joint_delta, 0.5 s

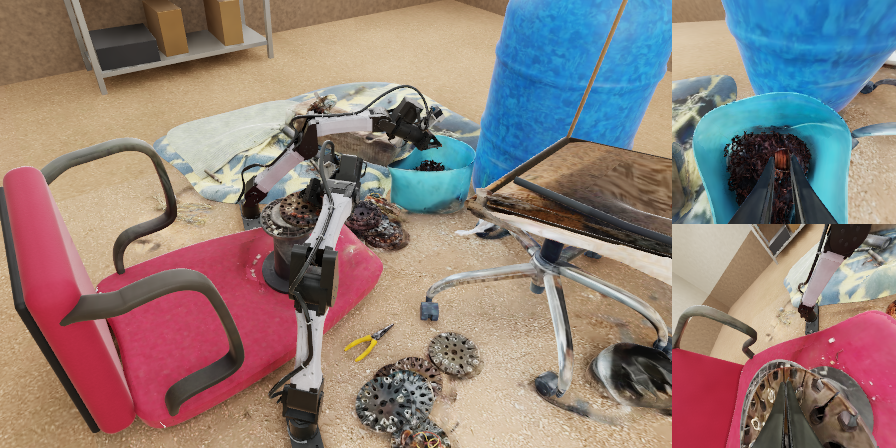R joints 60 112 116 -46 -53 7, 126 70 335, -47 79 -40, 77 15 -62, 0. L joints -9 138 140 -33 -10 -6, 660 342 261, 87 4 -49, 5 -100 0, 14. Camera -88 -1002 1112, 21 75 -63, 96 -27 0

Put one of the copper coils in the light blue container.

R502506477485518497500 L508505499500498500486
